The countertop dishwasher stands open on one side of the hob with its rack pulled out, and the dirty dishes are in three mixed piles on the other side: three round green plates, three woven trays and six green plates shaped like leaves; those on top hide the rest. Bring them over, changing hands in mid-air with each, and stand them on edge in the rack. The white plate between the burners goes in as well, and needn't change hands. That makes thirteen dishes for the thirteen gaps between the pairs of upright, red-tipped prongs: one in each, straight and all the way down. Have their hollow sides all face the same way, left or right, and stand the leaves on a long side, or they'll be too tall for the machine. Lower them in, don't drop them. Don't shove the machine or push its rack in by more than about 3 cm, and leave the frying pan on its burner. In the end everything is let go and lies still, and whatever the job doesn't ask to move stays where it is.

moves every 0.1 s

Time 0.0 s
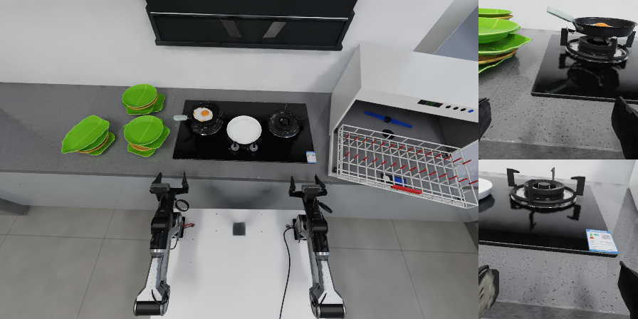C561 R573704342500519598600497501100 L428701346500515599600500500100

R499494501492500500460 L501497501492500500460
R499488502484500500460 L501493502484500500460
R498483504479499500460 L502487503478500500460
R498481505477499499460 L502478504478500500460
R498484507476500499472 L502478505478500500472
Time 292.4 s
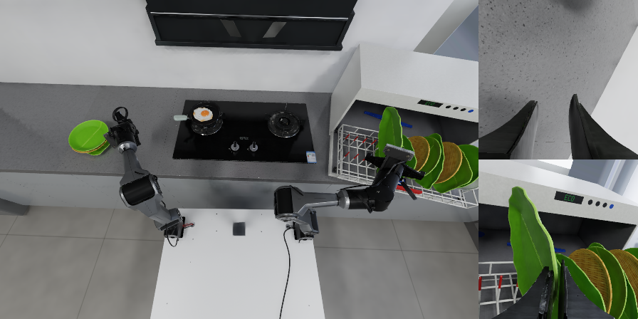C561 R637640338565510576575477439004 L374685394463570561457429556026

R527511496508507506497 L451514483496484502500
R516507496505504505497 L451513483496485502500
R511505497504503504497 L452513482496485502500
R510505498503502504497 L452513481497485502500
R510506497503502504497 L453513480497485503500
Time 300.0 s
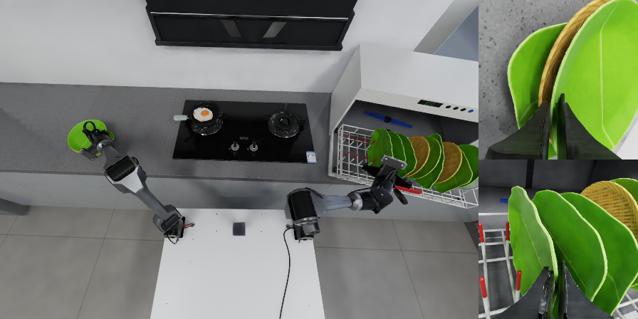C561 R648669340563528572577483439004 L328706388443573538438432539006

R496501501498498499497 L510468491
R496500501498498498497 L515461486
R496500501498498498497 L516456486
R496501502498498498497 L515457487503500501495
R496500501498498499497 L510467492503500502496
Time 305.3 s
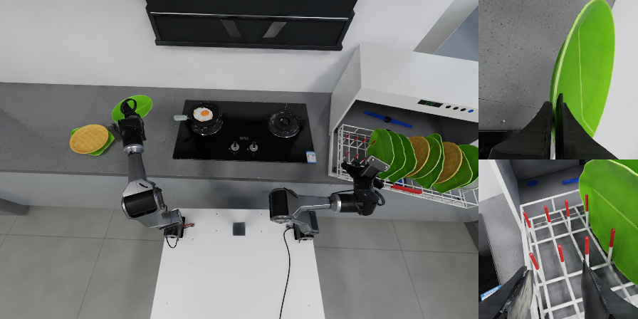C561 R618670343538541583584522450040 L392667393465564568471423557004

R460508524502489524500 L546503508499515501497
R459505522501489523500 L546504507499515501497
R459503521501489522500 L547506506499515501497
R458503519499489522500 L547507505499515501497
R458502518498489521500 L547508504499515501497
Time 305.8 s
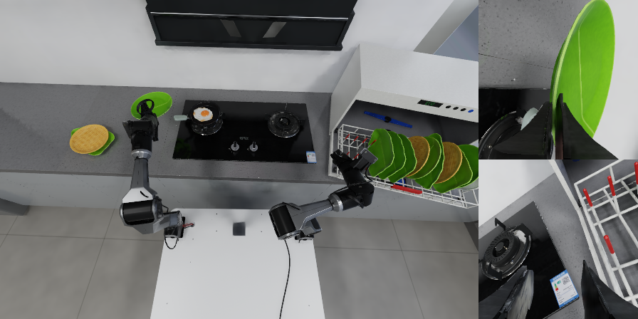C561 R602670353512545588578551463040 L410665394478562575484422560004

R458501516497489521500 L548507504500515501497
R459501514497489521500 L548507503500515501497
R459501512496489520500 L548507502500515501497
R458501510495488519500 L547508501500515501497
R457499508494488518500 L546509500500516501497
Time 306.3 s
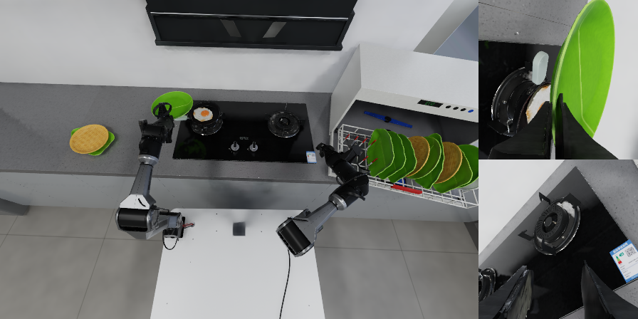C561 R584669359486546588565571473040 L430664392494560579497420560004

R457499505493488518500 L546509499500516502497
R457499503492488517500 L547509498500516502497
R456499500491488516500 L549509497500516501497
R456499498491488515500 L548510496500516501497
R457499496490489514500 L547511495500516501497
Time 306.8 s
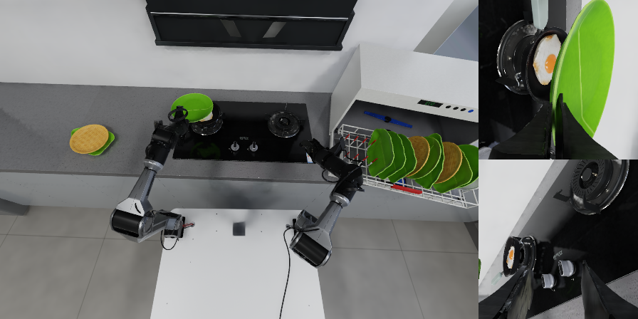C561 R565667360460546580548584476040 L448664388511559580510419558004

R458499494490489513500 L547511493500516502497
R459499492490489512500 L548512492499517502497
R461500491489489511500 L548512490499517501497
R461500490489490511500 L547513489500517502497
R462504492489491509500 L547513487500516501497
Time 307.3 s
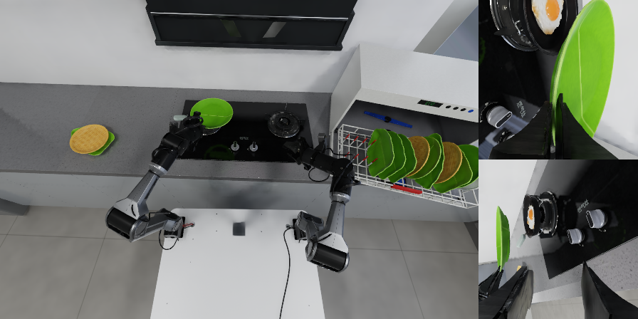C561 R546666356439546565534589470040 L466665381528558576524419553004

R462508493489492507500 L547514486499516501497
R477508498493496503500 L546514485499516502497
R491506501497499500500 L545514484500517502497
R501505503 L545515482500517502497
R503506503500500496500 L545517481499517502497
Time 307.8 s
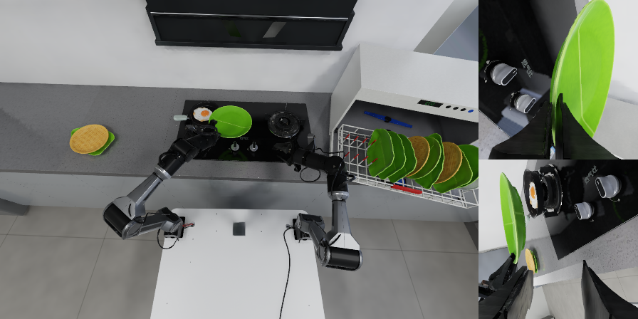C561 R537666354432546557529589464040 L482667373543558569536419546004

R503506503500500496500 L543517481499515502497
R503505503501500496500 L538517483499513502497
R503504503501500496500 L533517486499511503497
R503504503501500496500 L523516493499507503497
R503504502501500497500 L520517496498506503497
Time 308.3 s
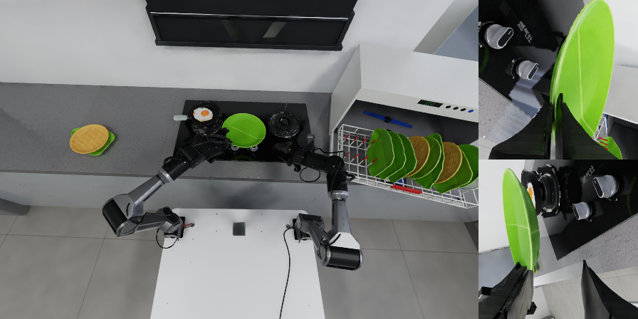C561 R537667355432546557529588463040 L493668365553557562543418539004

R504503502502500497500 L519518496498505502497
R504503502502500496500 L520518496498506503497
R503503502502499496500 L519517496498506502497
R503503502502499497500 L517517497498505503497
R503503502502499497500 L517516497498505502497
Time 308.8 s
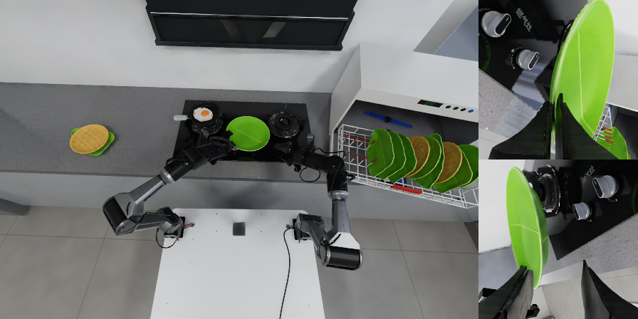C561 R537667355432546557529588463040 L496668362556558559545419537004

R502503502502499496500 L517517497498504502497
R502504501501499497500 L517517497498504503497
R502504501501499497500 L515517498498503503497
R502504502501500497500 L512516501498502502497
R502504501501499497500 L509515502
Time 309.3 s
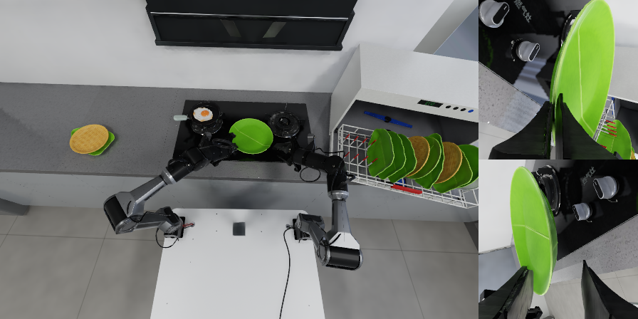C561 R537667355432546557529588463040 L499669360557558558547419535004

R502504501501499497500 L509515503
R503504502501500496500 L509515503498501502497
R502504501501499497500 L509514503498501502497
R502504501501499497500 L509514503498501502497
R502504502502499496500 L509515502498501502497
R502504501502499496500 L509514502498501502497
R502504501502499497500 L509514503
R503504502502500497500 L508514503
R502504502502499496500 L508514503
R502504501501499497500 L508514503
R502504501501499497500 L508514503498501502497
R502504502501500497500 L508514503498501502497
R502504501501499497500 L507512502
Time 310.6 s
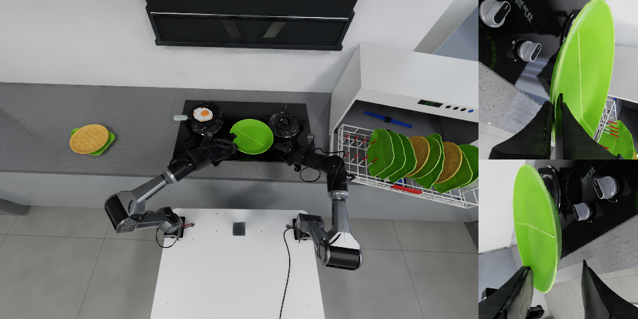C561 R537667355432546557529588463040 L499670360557559557547419535004

R502503501501499497500 L506510501
R502504502501499496500 L506510501
R502504501502499496500 L506510501
R494507508501499497500 L506510501
R488510513500499497500 L506510501
R487512516500499497500 L506510501
R491512515501500496500 L506509501
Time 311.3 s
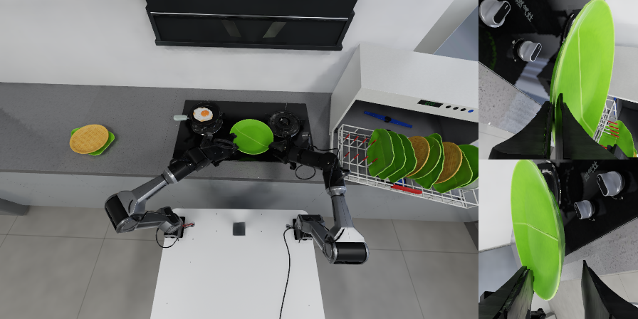C561 R533669358431547555529588462040 L499671361557559557547419535004

R493511513502500496500 L506509501
R494510511502500496500 L506509501
R495510508502500496500 L506509501
R497509507502500496500 L506509501
R497509506503500496500 L505507500
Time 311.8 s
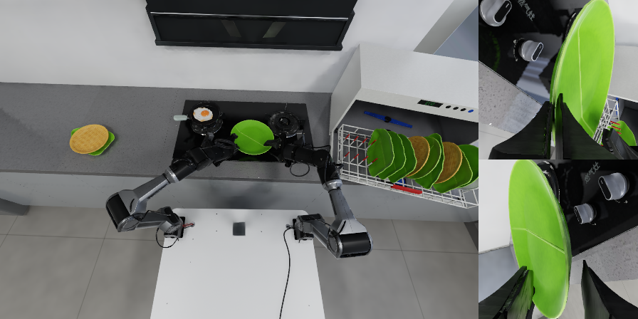C561 R530672362431547555529587461040 L500672361557560556548420536004

R497508506503500496500 L503505500
R497508506503500495500 L501503500
R498506505503500496500
R501505503503500496500
R503504501503499496500
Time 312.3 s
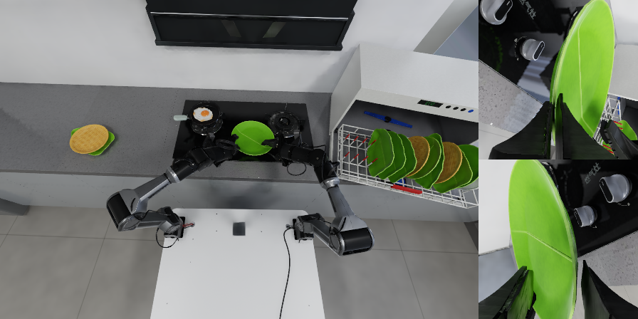C561 R528674364431547555528587461040 L501673361557560556549420536004

R503503500503499496460
R502503500503499495460
R502501500503499496475
R501496500504499497494 L501503497
R501494501504499498495 L501502497
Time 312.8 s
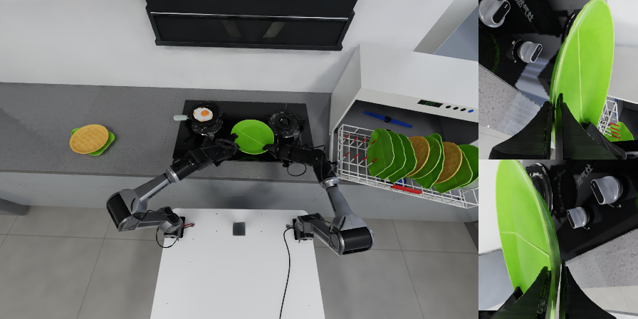C561 R528676364432550554531586460006 L501672362557559557548420536004

R501494501504499498495 L501502497
R501494501504499498495 L501502497
R501494500504499498495 L501502497
R501493500504500498495 L501502497
R501493500504500498495 L501502497
R501493501504500499496 L501502497
R501493501504500499496 L501502498
R501493501504500499496 L501502498
R501493501504500499496 L501502498
R502493501504500499496 L501502498
R502492501504500499496 L501501498
R501493501504500499496 L501501498
R501493501504500499496 L501501498
R501493501504500499496 L501501498
R501493501504500499496 L501501498
R501493501504500499496 L501501498499501500533
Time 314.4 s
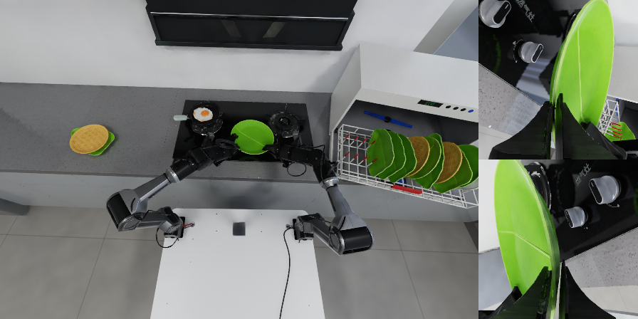C561 R528677363432550554532586460005 L501672361557559557548420535008

R501493501504500499496 L500501498499501500533
R502493501504500499496 L499501499499500500523
R502495501503500499496 L497501502500499501505
R502496500503500499496 L496501503
R501497500503500499496 L495501504
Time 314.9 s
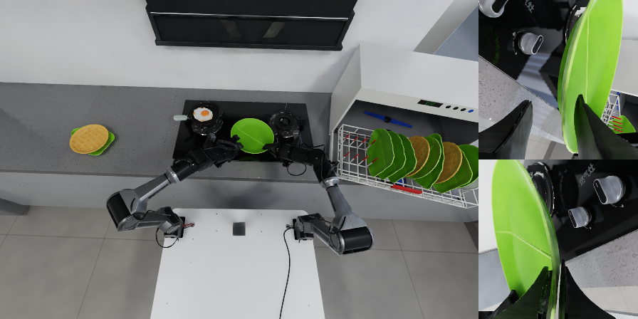C561 R528675364432549555531587461005 L502673359559560555549420535035

R501497500503500498496 L495501505
R501498500503500498496 L494500505
R502498500502500498496 L494500504
R502498499 L494501505
R502498499 L495500505
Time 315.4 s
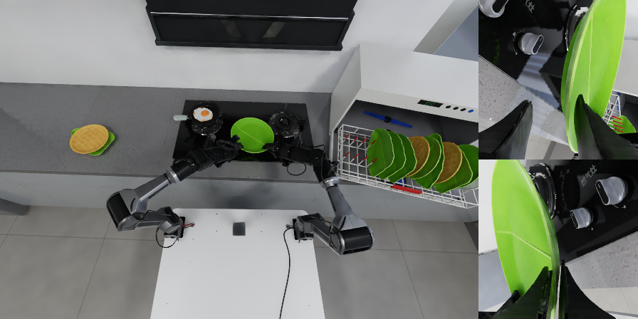C561 R528675364432549555530587461005 L502673359559560555549420535035

R502499499502499498496 L495500505
R502499499502499498496 L495500505
R502499499503499498496 L495500505
R501499498502499498496 L495500505
R501500498502499498496 L495500504
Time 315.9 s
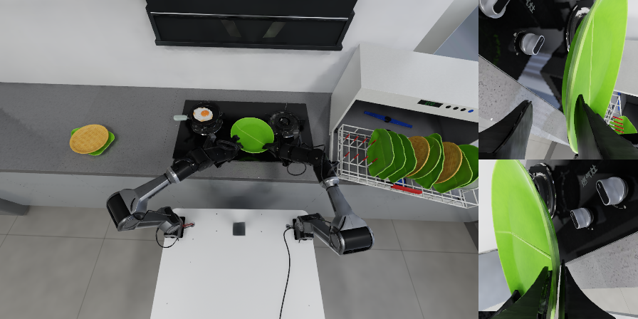C561 R528675364432549555531587461005 L502673359558560555549420535035

R501499499 L496500503
R502499499 L497500503
R502499499 L497500503
R501499498 L497500503
R501500498 L498500502
R501500498 L498500502
R502500499 L498499502
R502499499 L498499502
R501499499 L498500502
R501499498 L498499502
R501499498 L498499502
R502499499 L498500502
R502500499 L498499502
R501499498 L493494497
R501500498 L488489491
R513496503507501492496 L482482485
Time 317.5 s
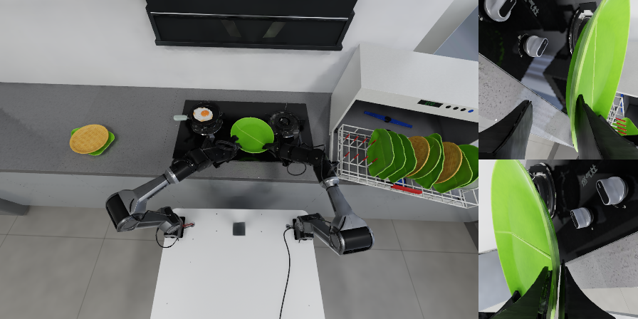C561 R528675364432549555531587461005 L500672358557561555550421536036

R525492509511502485496 L478476481
R535487512515503479496 L471479490500495499490
R539486512516504477496 L466484499500492499490
R541485510516504476496 L463493512499488500494
R543484509515505476496 L461499522498486500500
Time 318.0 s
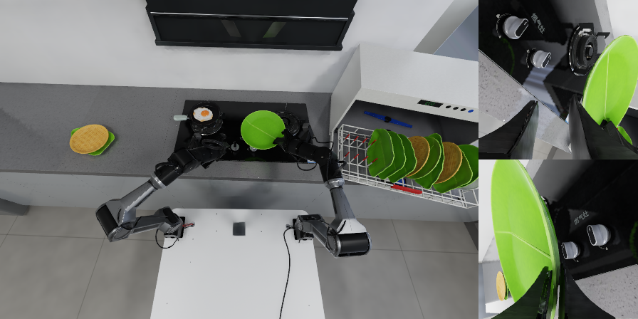C561 R541669368447553566550583474005 L488667358552561560547421540026

R545482508514506475496 L463505526497486500500
R546481508514507475496 L464507526497486500500
R545481507513508476496 L465510525497486500500
R543482506512508478496 L465513526496486501500
R527492503507505485496 L465515526496487500500
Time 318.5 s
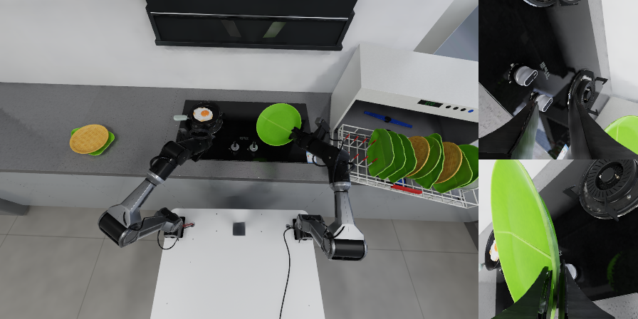C561 R555663370466555577568570480005 L472668369538563567538423551026

R513501502502502492496 L465516526496487500500
R506504501501501495496 L465516525496487499500
R506502502501501496496 L465514525496487499500
R507501503502502496496 L464514524497487498500
R508501503502502496496 L464514523497487498500
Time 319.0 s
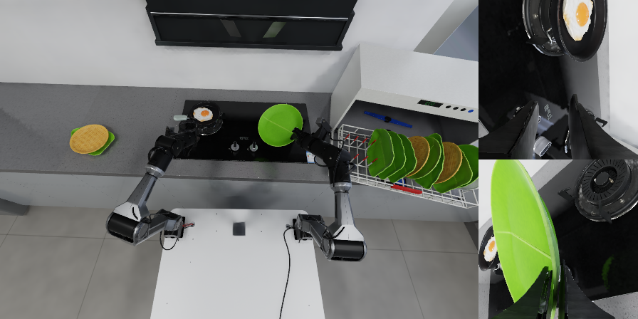C561 R556663370467556576570569480005 L457673379525567570527425561026

R507501504502502496496 L463513521497487497500
R507501504502502496496 L461513520497487497500
R507500503502502496496 L461512518498487497500
R508500504502502496496 L460512517499488497500
R508501504502502496496 L460512516499488496500
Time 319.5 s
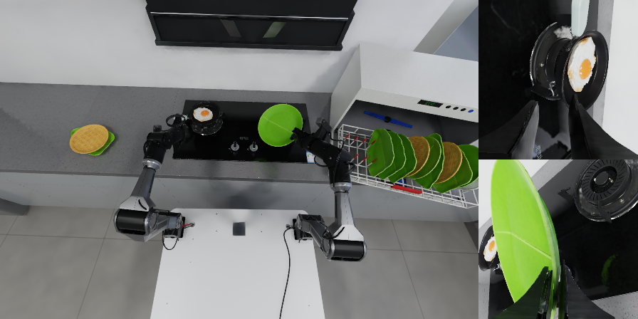C561 R556664370467556576570569480005 L441677387514568572514427567026

R508500504502502496496 L459512514499488496500
R507500504502502496496 L459511513499487496500
R507500504502502496496 L458511511499487496500
R507500504502502496496 L458511509500487495500
R508500504502502496496 L458509508501487495500
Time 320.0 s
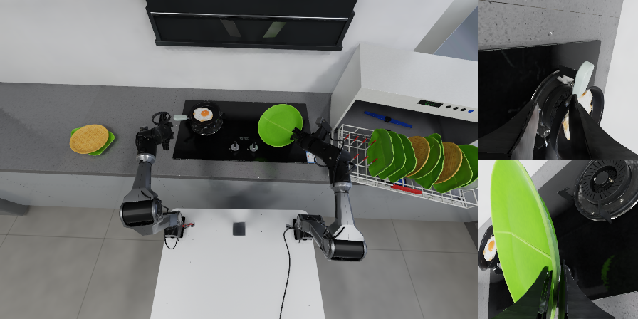C561 R556664370467556576570568480005 L423682392503569572500428569026

R508500504502502496496 L458508507501488495500
R508500504502502496496 L457509505501488496500
R507500504503502496496 L457508504501488496500
R507500504503502496496 L457506503502487496500
R507499504503502497496 L457505501503487495500
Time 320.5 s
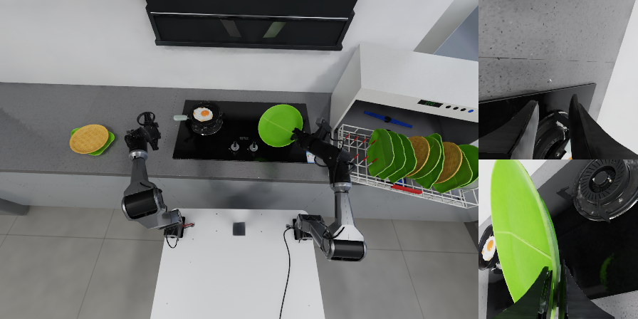C561 R556664370468557576570568479005 L405686394493570571486429569026

R507499504503502497496 L456503500503487496500
R506499504503502497496 L456502499504487496500
R506499504502502497496 L456502498504488496500
R512493505505503495496 L457501497505488496500
R518487506507505492496 L457500496505488497500
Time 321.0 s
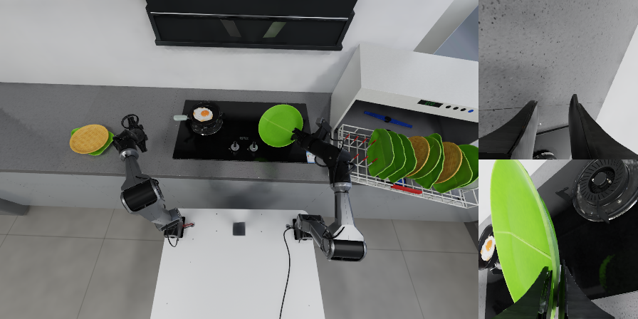C561 R557664370468557576571567480005 L387690394484570570473429564026

R530481505509507486496 L457499494505487497500
R541476505511510481496 L457498493505487497500
R548474502511511478496 L457498491505487497500
R550475500510511477496 L457498490506487497500
R550476498508512477496 L458498489506488498500
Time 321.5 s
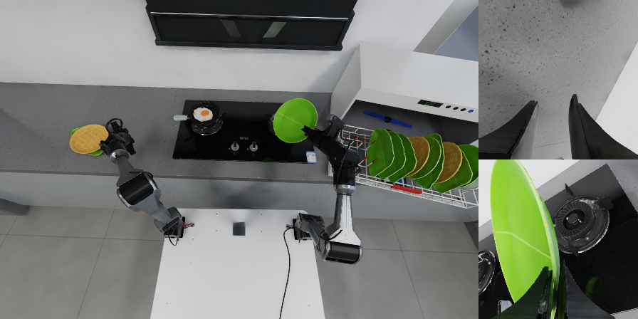C561 R571656370488554583582552477005 L368694390474569568461428557026

R549476497507512476496 L458498488506488498500
R550476495506513476496 L459498486506488498500
R551476493505513476496 L459498485506487498500
R551476491504513476496 L459497485507487499500
R551476490503514476496 L460497484507487499500
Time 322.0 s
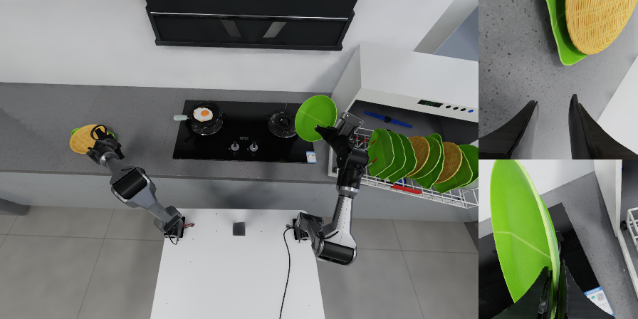C561 R588650368514552584589531467005 L351697385464567565451427548026

R552476488502514476496 L460497484507488499500
R553476487501515476496 L460497484506488499500
R553477485500515476496 L460499487506489500500
R552479484499515476496 L461501491507489500500
R552480483497515476496 L476501493505493500500
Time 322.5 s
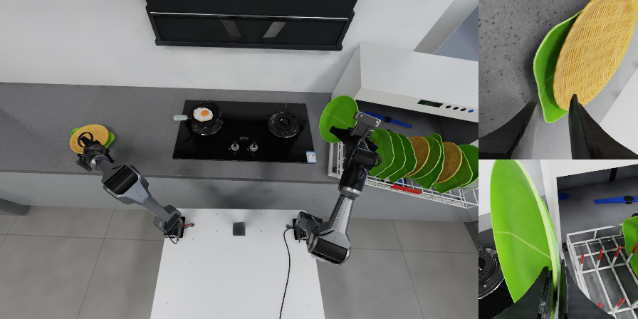C561 R605644361539548579588508452005 L334703380456566561444427538026

R553480483496515477496 L491500495503496499500
R554481483494516477496 L501494497503499499500
R554483482493516478496 L503490498503499499500
R540486487495512482496 L503490498503499500500
R537487488495510484496 L503490498503499499500
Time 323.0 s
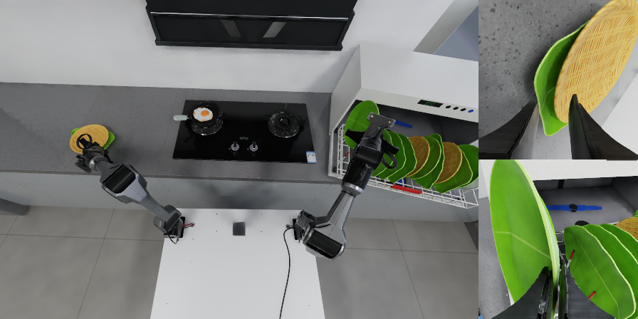C561 R621642355559546567579487440005 L333705379455566560443427538026

R536486489496509484496 L503490498503499499500
R537485488496509484496 L503490498503499499500
R529485492497507485496 L503490498503499499500
R525485493498506487496 L503490498504499499500
R524485494499505487496 L503490498504498499500
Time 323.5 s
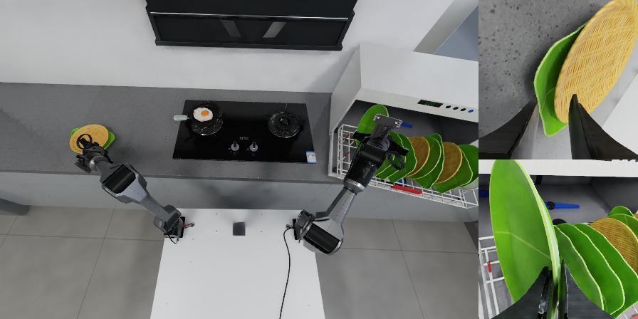C561 R629642352566545559573477436005 L333705379455566560444427538026

R525485494499505488496 L503490498503499499500
R523485495500504488496 L503490498503499499500
R520486496500504489496 L503490498503498499500
R518486496501503489496 L503490498504498499500
R518487496500503490496 L503490498504499499500
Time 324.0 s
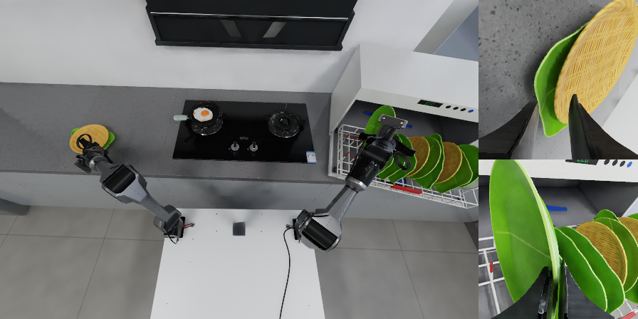C561 R634641350570543557570472434005 L332705379455566560444427538026

R519488496500503490496 L503490499504499499500
R515489497500503491496 L504490499503499499500
R512488498500503492496 L503490498503499499500
R510489498500502492496 L503490498503499499500
R509488497501502492496 L503490498504499499500
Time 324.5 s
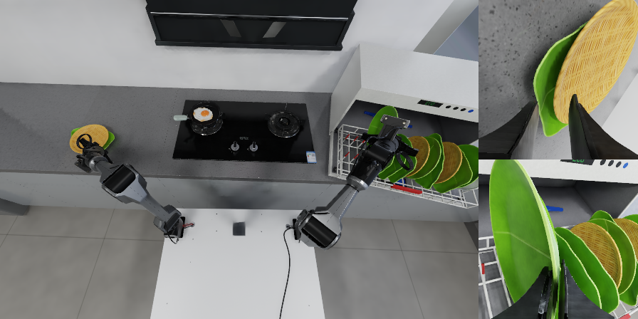C561 R636641350571543556569470434005 L332705379455566560444426538026

R509487497501502492496 L503490498504499499500
R509487497501502492496 L503490498503499499500
R509487497501502492496 L504490498503498499500
R509487497501502492496 L504490498503498498500
R508487497501502492496 L504490498504499499500
